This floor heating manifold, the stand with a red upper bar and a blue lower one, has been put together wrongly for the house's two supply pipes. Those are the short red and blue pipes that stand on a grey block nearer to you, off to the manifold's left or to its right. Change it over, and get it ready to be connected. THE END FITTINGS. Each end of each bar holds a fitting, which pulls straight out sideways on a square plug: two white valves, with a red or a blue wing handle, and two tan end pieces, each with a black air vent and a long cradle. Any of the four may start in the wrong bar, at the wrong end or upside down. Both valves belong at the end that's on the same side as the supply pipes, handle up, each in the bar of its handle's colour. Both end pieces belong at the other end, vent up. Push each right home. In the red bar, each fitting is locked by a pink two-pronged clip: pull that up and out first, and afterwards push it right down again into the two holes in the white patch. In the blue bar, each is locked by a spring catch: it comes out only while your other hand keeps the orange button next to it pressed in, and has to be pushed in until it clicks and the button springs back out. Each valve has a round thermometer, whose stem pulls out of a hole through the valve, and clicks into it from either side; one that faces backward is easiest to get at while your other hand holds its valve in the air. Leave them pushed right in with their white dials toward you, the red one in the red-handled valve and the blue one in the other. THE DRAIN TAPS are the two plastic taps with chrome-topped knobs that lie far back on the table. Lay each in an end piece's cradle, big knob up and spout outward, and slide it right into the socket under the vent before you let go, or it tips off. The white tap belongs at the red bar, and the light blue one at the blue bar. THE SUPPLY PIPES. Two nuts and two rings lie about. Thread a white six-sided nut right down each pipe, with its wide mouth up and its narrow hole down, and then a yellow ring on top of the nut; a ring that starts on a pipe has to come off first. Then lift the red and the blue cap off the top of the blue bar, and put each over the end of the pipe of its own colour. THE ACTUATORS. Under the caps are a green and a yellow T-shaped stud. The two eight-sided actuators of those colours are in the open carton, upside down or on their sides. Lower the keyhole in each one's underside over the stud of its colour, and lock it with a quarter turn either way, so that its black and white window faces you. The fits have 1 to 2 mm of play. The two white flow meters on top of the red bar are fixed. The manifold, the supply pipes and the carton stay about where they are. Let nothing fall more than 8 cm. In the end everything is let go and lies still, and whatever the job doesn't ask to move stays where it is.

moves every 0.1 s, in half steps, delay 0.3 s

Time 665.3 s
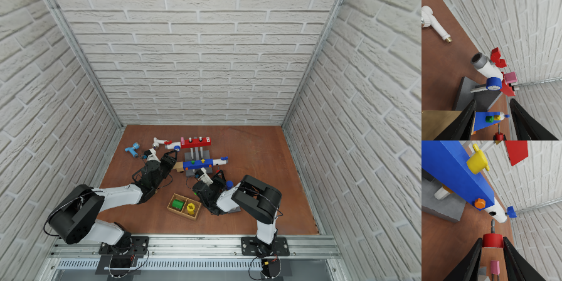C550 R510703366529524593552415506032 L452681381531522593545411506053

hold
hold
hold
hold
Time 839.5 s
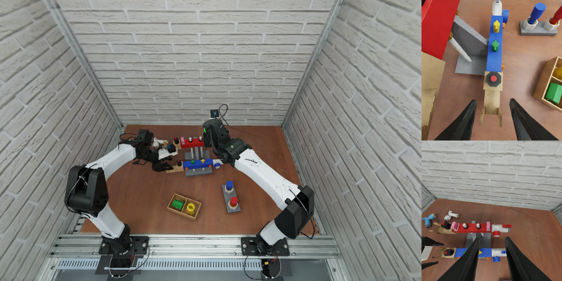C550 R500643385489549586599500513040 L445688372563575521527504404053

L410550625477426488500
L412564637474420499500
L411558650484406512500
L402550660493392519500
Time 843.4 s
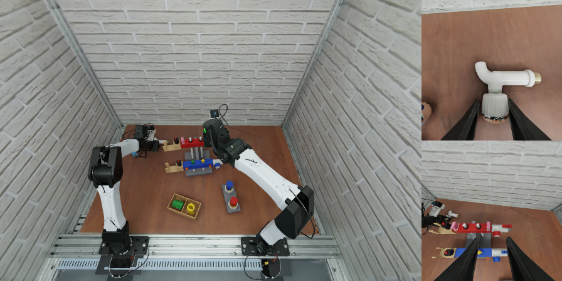C550 R500643385489549586599500513048 L411717423509581558599498488038

L501502497499502498463
L503500498
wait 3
L501484495497500499490
L501468490496500500490
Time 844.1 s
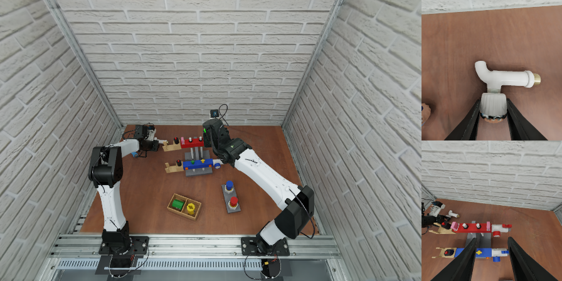C550 R500643385489549586599500513048 L411717423509581558599498487038

L503434477501500502490
L505400466505502501490
L509354450518504503490
L516316446530506503490
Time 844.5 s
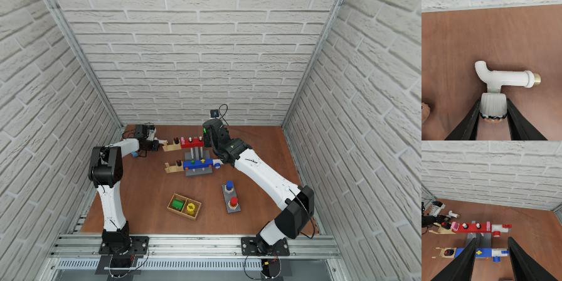C550 R500643385489549586599500513048 L411717422510583555599497487038

L523304437537510503490
L526310435540512504490
L530332426537514503490
L535350418534518505490
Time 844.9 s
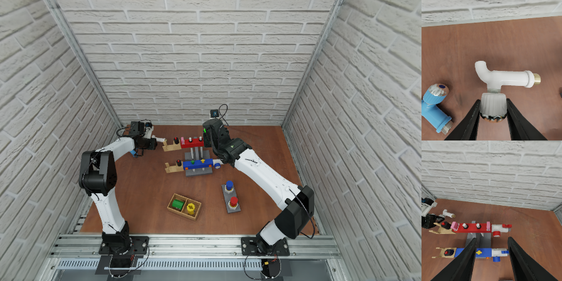C550 R500643385489549586599500513048 L413696414511578562599498485038

L545376419532522506490
L550392421530524507490
L562418425527530510490
L570434427525534511490
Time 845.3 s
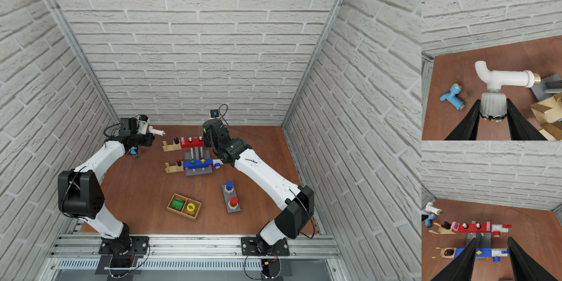C550 R500643385489549586599500513048 L419672403516566573597502476038

L581456430523540512490
L590470432522542513490
L596480435522546513490
L598482438523546512490
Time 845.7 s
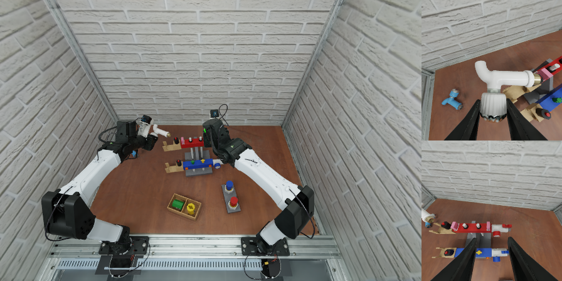C550 R500643385489549586599500513048 L431663391527560575591509460038

R497504495490484506500 L612486437530554510490
R494508487481468514500 L626486438536560509490
R509524457461440528500 L640488446543564505490
R520532425448416541500 L649488457547564500490
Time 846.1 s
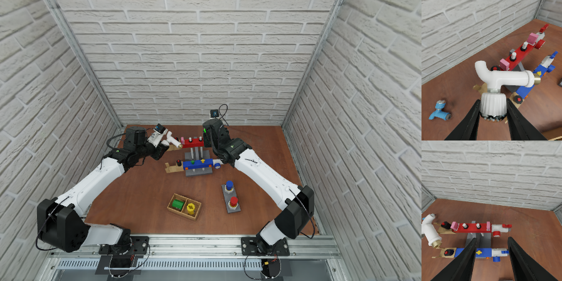C550 R500643385487550586599500514048 L448666380542561568577515438038

R530544376438412544500 L648488478547556493490
R524558338435412544500 L647494495545550489490
R517574326441432531500 L633496511538538489490
R520578332450452518500 L623492517534530486490
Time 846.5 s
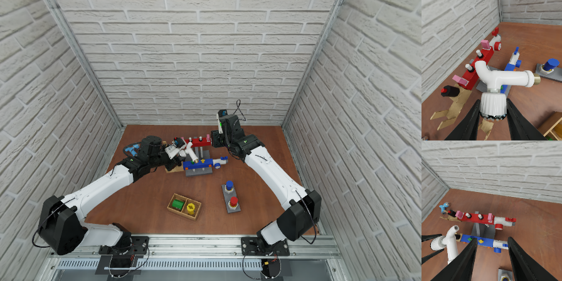C550 R510649382462563568592520533048 L472670370562555556551526418038

R505566396472474508500 L592488517526520489490
R490552464492488502500 L570478516520512490490
R476542507502496499500 L540460516519506489490
R473538525504500500500 L524452516516502488490
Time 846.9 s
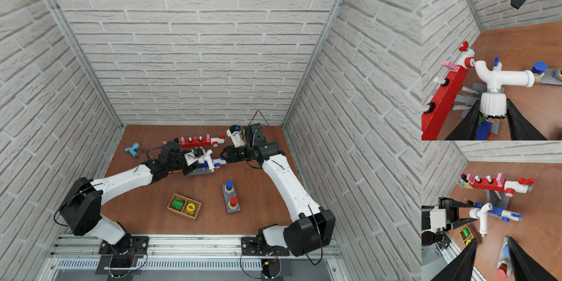C550 R515662360443573539580539545048 L491680369571553546534532411038

R478522522 L512452516516500488490
R489510516 L510454513514500489490
R494500509 L510458513514500489490
R493498504 L509458511514500489490
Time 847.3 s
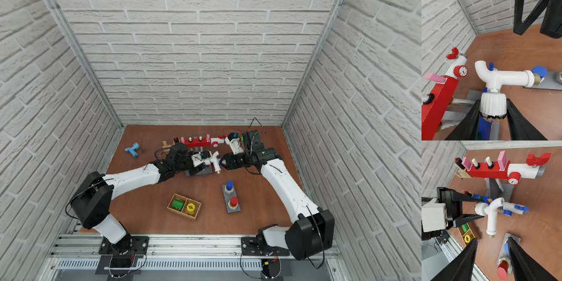C550 R513668361444574537580539545048 L495680369573552545531533411038

R494500501 L509462511513500490490
R495502499 L507468508509500492490
R496502498 L503478505507500496490
R498502497 L500486500
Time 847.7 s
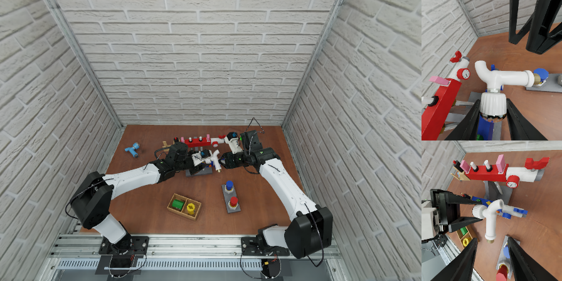C550 R512668363444573539581538545048 L496678370574548546532535412038

L499494498
L498496497
L496496498
L496496498
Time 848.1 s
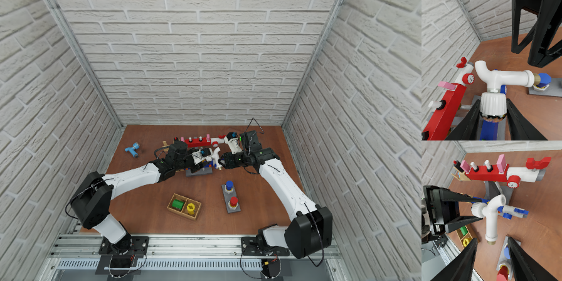C550 R512668362444573539581538545048 L497676371575545547532537413038

L496496498
L497498499
hold
L497504499
L499504498
L499504498
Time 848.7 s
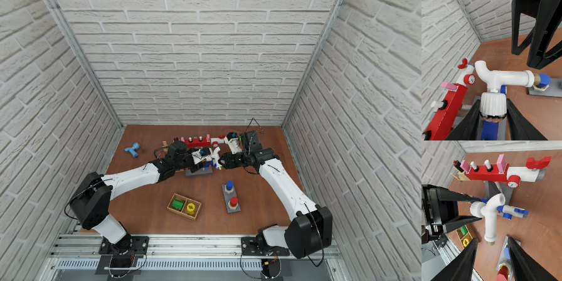C550 R512668362444573539581538545048 L496675371576545548533537413038

R489506509505504501500 L497504499
R478514518509508504500 L497504499
R473518528512510504500 L497504499
R475512541515512505500
R481508542514512503500
R482516536510508501500
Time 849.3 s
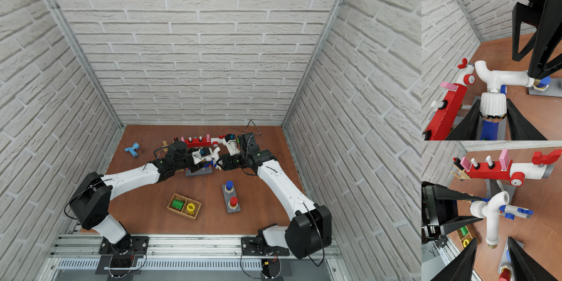C550 R509672362443572539580539545048 L496675371576545547533537413038

R492518521503504498500
R499514510500502496500
R504506507
R504504507
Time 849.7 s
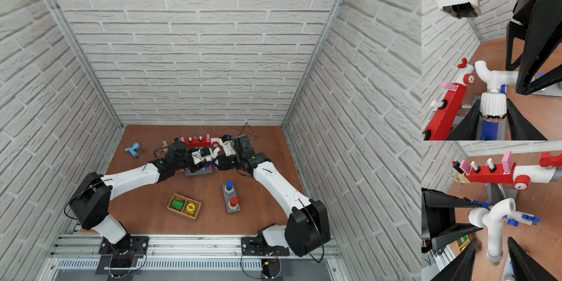C550 R505675365442570542580539545048 L496675371575545547533537413038

R504502507
R504504507
R505504509
R507504508
R506502506
R503500505
R503498505
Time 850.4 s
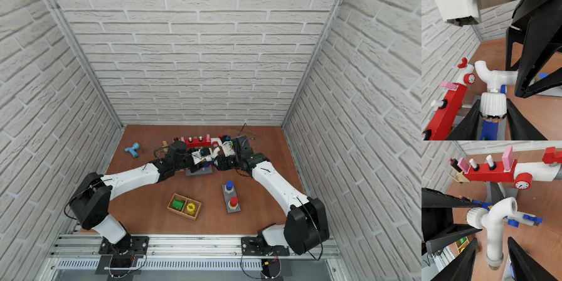C550 R505676365443570542581539545048 L496675371575545548533537413038

R502498503
R501496502
R501494502
R501494502
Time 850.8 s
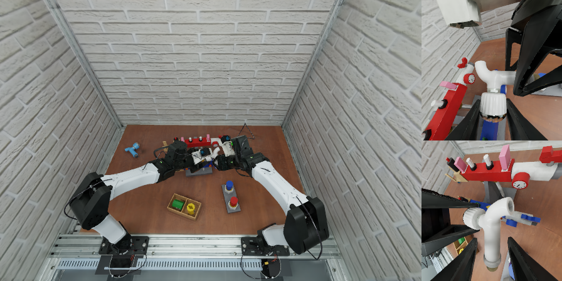C550 R506676366444571542581538544048 L496675371575545548533537413038

R501496502
R498496501
R498496501
R498496501
R501496502501500502460
R500496500501500502460
R500496500500500500471
R500498500502500499475
R501498502502502499475
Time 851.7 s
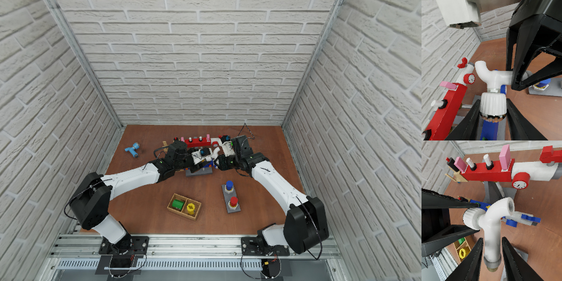C550 R505676365443571542581539544026 L496675371575545548533537413038

R501498502500502500475
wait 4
L500502500500500500516
L500502500500500500516
L500502500500500500515
R498496501
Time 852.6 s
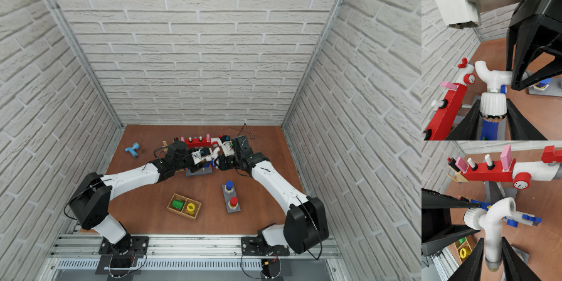C550 R505676365443571542581539544026 L496675371575545548533537413038

R496496500 L500506500
R496496500 L500506500
R496496500 L500506500
R497496499 L500504500
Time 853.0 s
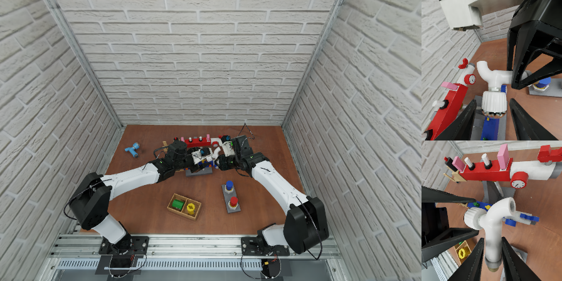C550 R506676366445572543582538543026 L496675371576545548533537413052

R497496499 L483496487497500502500
R497498499 L466490474
R497498499 L443478460499508503500
R497498499 L428468455501514502500
R497498499 L424456459523548495500
L428452462543578490500
R481488495493490516490 L427452460564600482500
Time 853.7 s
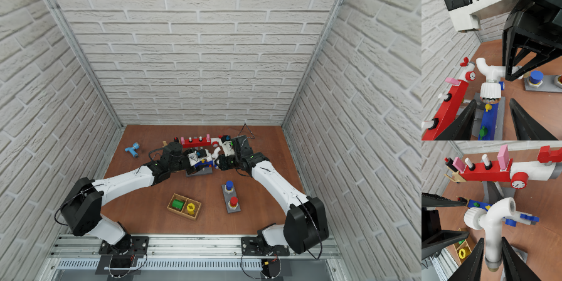C550 R506676366444571543582538543026 L489670366577543548532539414052

R463480490484482531490 L429446449578612474500
R435458478465468558490 L429444445578606467500
R419442470450456579490 L426450451575596462500
R418436468446450584490 L468466475554568470500
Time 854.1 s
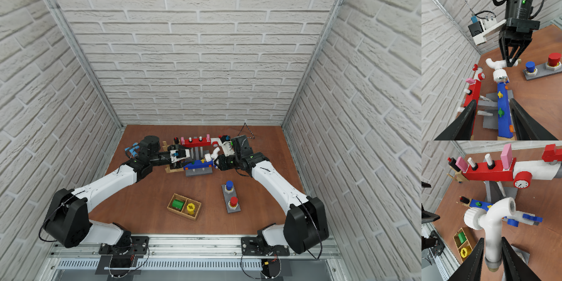C550 R503675365439569539578543545026 L474661366591528530508559420052

R424432464446448584490 L509478495537542480500
R450456483461466556490 L541500506512516493500
R473482502475482532490 L550512521495498503500
R490492506488494514490 L533512524489492505500
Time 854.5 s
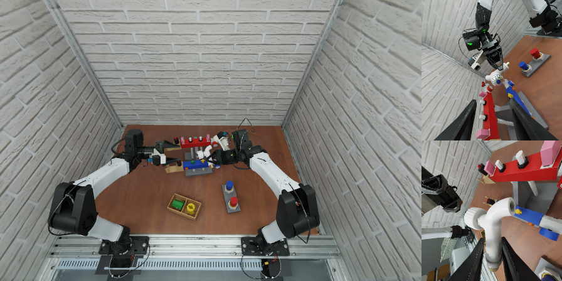C550 R492668364413548511547577542026 L466656364599510504494581442052

R498498504492498507490 L517512527486490504500
R502500499494498506490 L506510525488492503500
R502502496495498503490 L504510521488494503500
R502504496 L503512517488496503500
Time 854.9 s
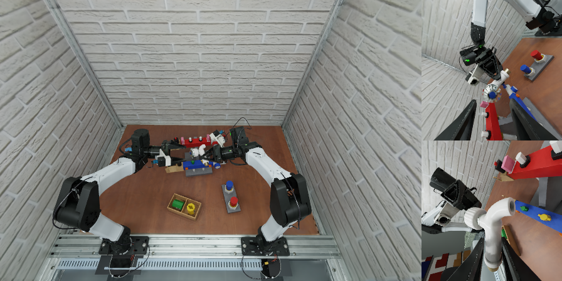C550 R489665364407537502535586538026 L472656364599510502493583444052

R503504498 L502512515488498503500
R503504498 L503512512489498502500
R502506499 L501510506491498501500
R501506497 L499506503494500501500
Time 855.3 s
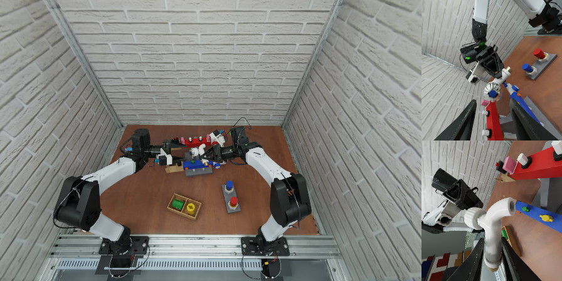C550 R489665364407536501534586538026 L472657366599510504494582443052

R501506497
R501504497
hold
hold
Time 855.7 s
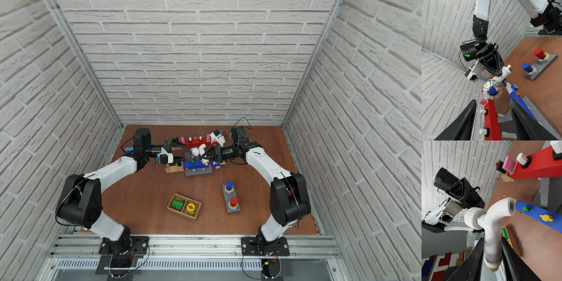C550 R489665364406535500533587537026 L473658367599511504494580440052

hold
hold
hold
L514498501503502498510
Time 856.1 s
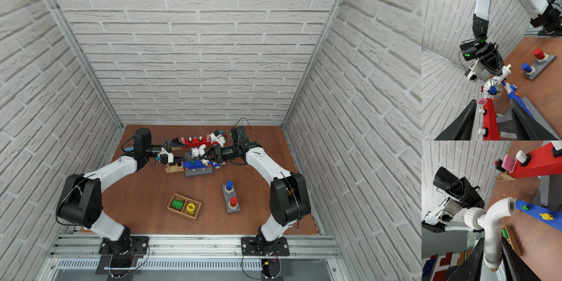C550 R489666364407536500533587536026 L473658367599512504493579439052

L529498501505502497510
L542496503506502494506
L547492504506500494500
L542492507504496495500
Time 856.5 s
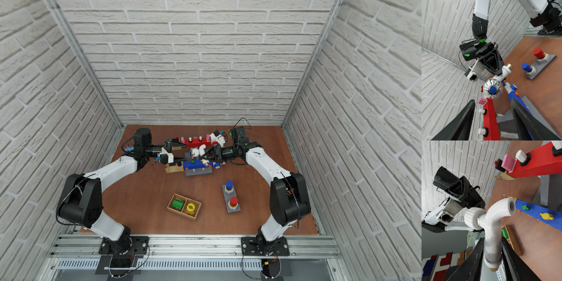C550 R489666364407536500533587536026 L473659367599511503493580440062

L537494508502494499500
L525496506500496500500
L514496503
L507498503
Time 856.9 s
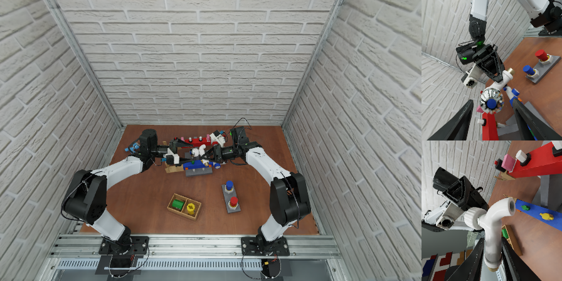C550 R489666364407536500533587536026 L480659367599510502493581441062

L504500502
hold
hold
hold
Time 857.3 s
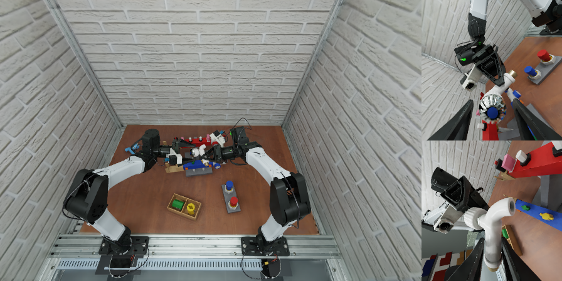C550 R489666364407536500533587536026 L482659367599510502493581441062

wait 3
L502500499499502498460
L501502497498502501460
L501504497498502501460
L501502497500502500463
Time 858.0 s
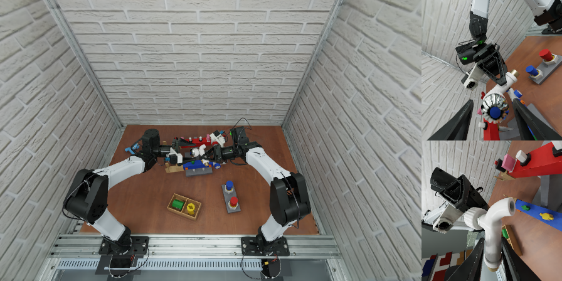C550 R489666364407536500533587536026 L482659367599510503494581441045

L501502497500502500463
L499502498500500500463
hold
hold
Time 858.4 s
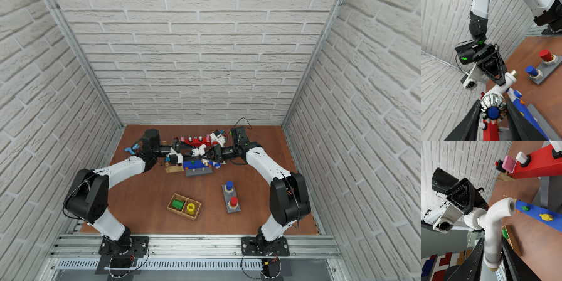C550 R489665364406535500533587536026 L482659367599510503494580441038

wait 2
R500502500500500500514
R500502500500500500514
R500502500500500500512
hold
L500494500
L500494500
L500494500
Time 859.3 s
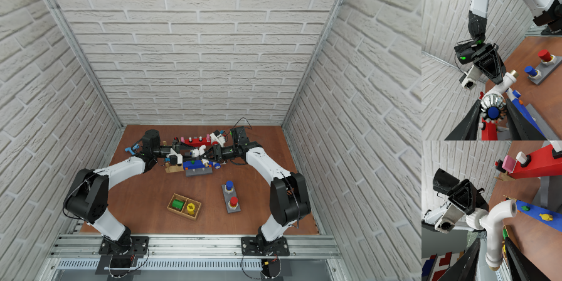C550 R489665364406535500533587536038 L482660367599510503493580440038

L500494500
R516496495497500499500 L500494500
R532492490497498499500 L500496500
R549486484495496499500 L500494500
R562474479494494501500 L500496500
R554468488499496503500 L486490515490492503490
R543472497502498503500 L469484530479482508490
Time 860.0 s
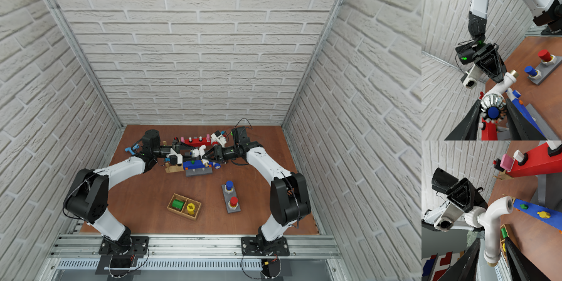C550 R493666364407537500534587535038 L482660367599510503493580440038

R523482495 L438474556457462517490
R510488494 L408460579442444524490
R503494493 L382452583430430528490
R501494495 L372458575425424531490
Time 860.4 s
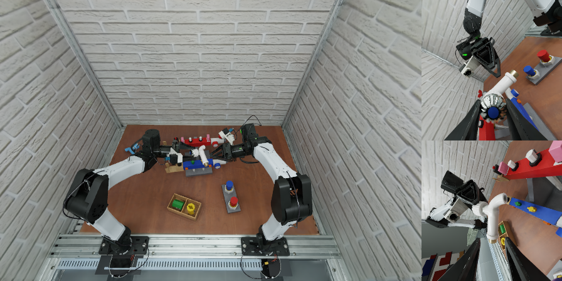C550 R500662365407536501534587537038 L479660370599514507494574433038

R502494496 L369478554420420534490
R501494497 L366494537418418535490
R502494499 L365512516420418534490
R503496501 L363522501422418533490
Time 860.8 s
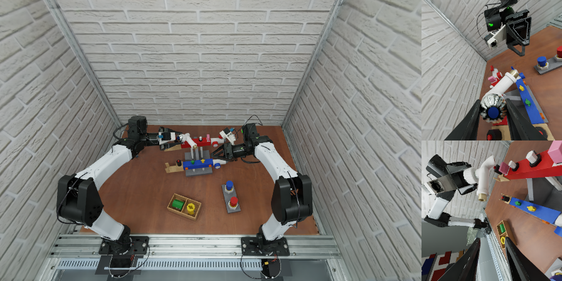C550 R500662364407536500534587537038 L462650386588532535514554417038

L368538491424420532490
L375548487423420530490
L393562490427424526490
L410570494429426522490
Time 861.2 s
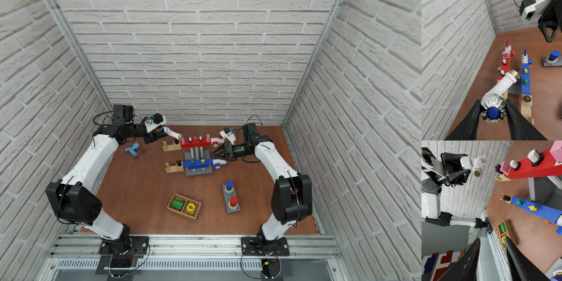C550 R501661364406535500533587536038 L443646390563558551541531414038

L439566500442438512490
L463556508456448505490
L488546512470460497490
L503536517480468494490
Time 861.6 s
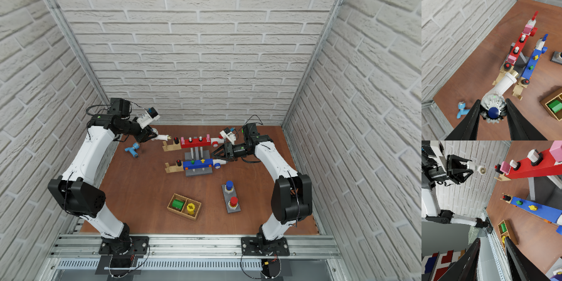C550 R501661364406535499533587536038 L430654391539579547566511426038

L510530517486478492490
L513528518490484495490
L509526515495490496490
L507526512499498498490
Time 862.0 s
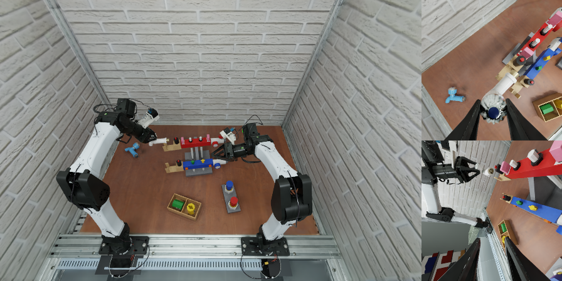C550 R501661364406535499533587536038 L429661392532585541578501437038

L502520508
L501512506
L501504506
L500504504
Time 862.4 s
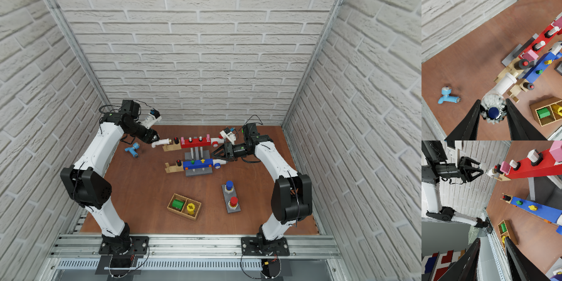C550 R501661364406535499533587536038 L430664393532586540580498440038

L500504504
L499504503
hold
hold
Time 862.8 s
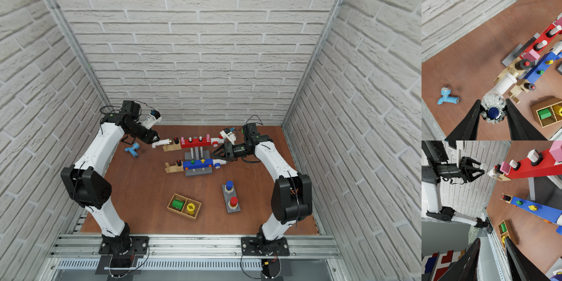C550 R501661364406535499533587536038 L431664394532585541580499440038

hold
hold
hold
hold
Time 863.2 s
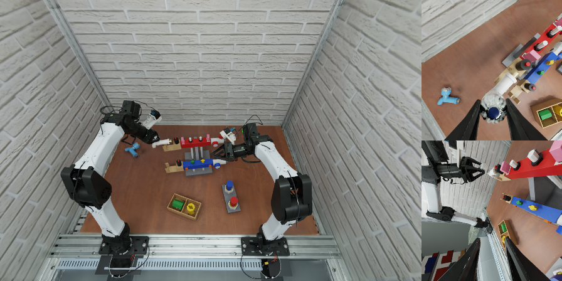C550 R501661364406535499533587536038 L431664394532585541580499440038

L501514502
L501526506502500499490
L501534509
L500528512507500500490
L506516513509500499490
L511508510509500499490
L516498504506500499490
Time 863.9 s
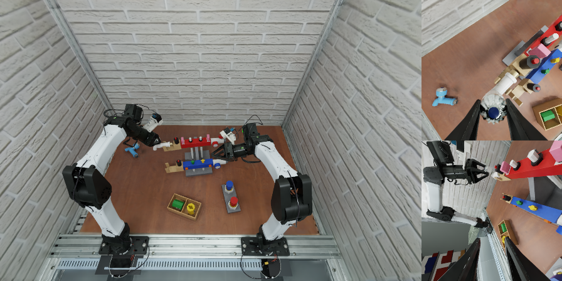C550 R501661364406535499533587536038 L431672394532586539580498440038

L522498498503500501490
L521498499
L513498499
hold
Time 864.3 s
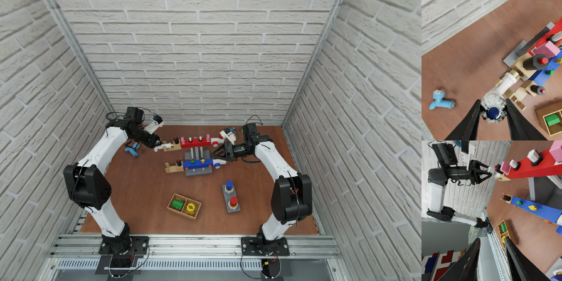C550 R501661364406535499533587536038 L432673395533586540579498439038

L494500501
L493500500
L493500500
L495500499
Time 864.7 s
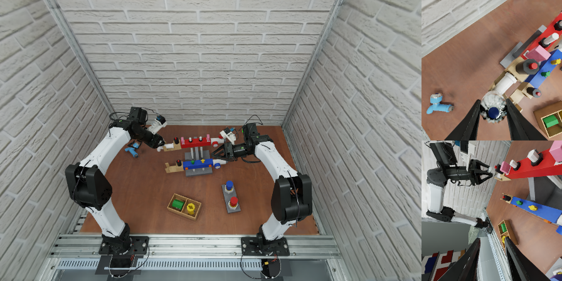C550 R501661364406535499532587536038 L435673394534585540578498438038

L495500499
L495500499
L495500499
L496500498
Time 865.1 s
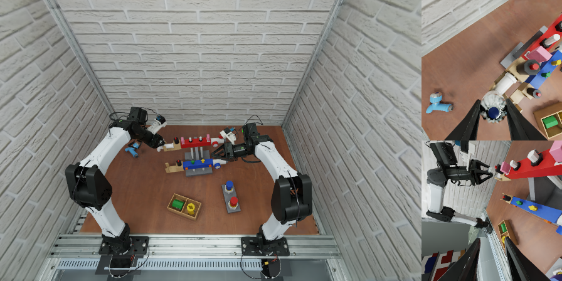C550 R501661364406535500532587536038 L435673395533585540579498439038

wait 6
L498498497497498502490
L500496496495496503490
L509498499497496499490
L518498503499498494490
L524500504500500493490
L526502505501502490490
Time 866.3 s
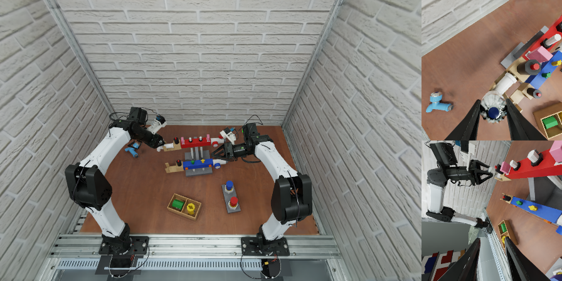C550 R501661364406535500532587536038 L434673395532586540580498440038

L525502506502502492490
L524502504500504493490
L523502503500504493490
L523502503500504493490
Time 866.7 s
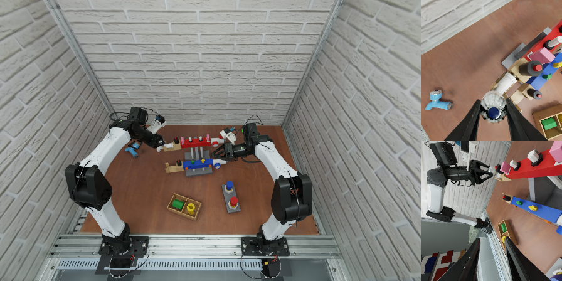C550 R501661364406535500532587536038 L434673395532585541581497442038

L524502504501504495490
L523500503501504495490
L523500503501504495490
L521500504501504495490
L521500504501506495490
L521500504501506495490
L521500504501506495490
L521500504501506495490
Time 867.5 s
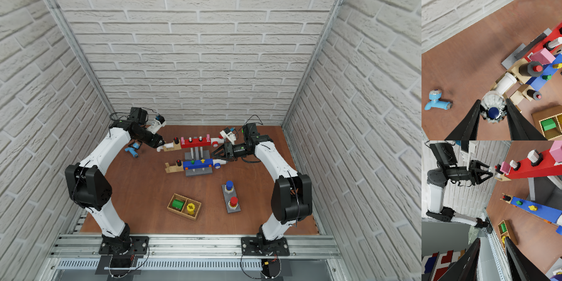C550 R501661364406535500532587536038 L434673395532585541582497442038

L521500504501506495490
L521500504501506495490
L521500504501506495490
L521500504501506495490
L521500504501506495490
L504502500499506498490
L489502497499508503490
L475500494499510505490
L463502490496510509490
L467500492495508508490
L470500493496504505490
L471498494496500505490
L473498498
L475498497
